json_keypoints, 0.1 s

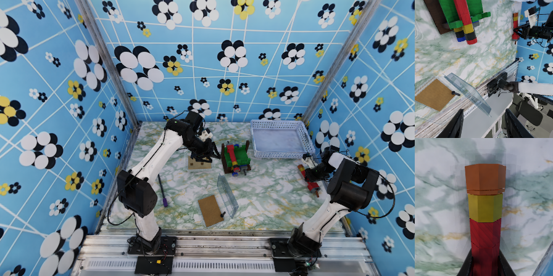R 317 -476 21, 10 2 -99, 20 -98 0, 26. L 290 43 258, -9 -69 -72, -8 -72 69, 45. Camera -124 65 896, 64 1 -77, 1 -100 0
{"right": {"points": [304.4, -478.7, 139.9, 312.0, -453.4, 20.6, 321.1, -498.3, 20.4]}, "left": {"points": [301.0, 125.2, 344.3, 287.8, 19.7, 279.9, 292.8, 66.1, 235.3]}}

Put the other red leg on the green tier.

{"right": {"points": [305.0, -476.4, 163.9, 315.5, -463.6, 44.6, 319.5, -483.3, 44.6]}, "left": {"points": [287.9, 112.4, 354.8, 290.9, 13.5, 280.8, 294.8, 58.5, 243.8]}}
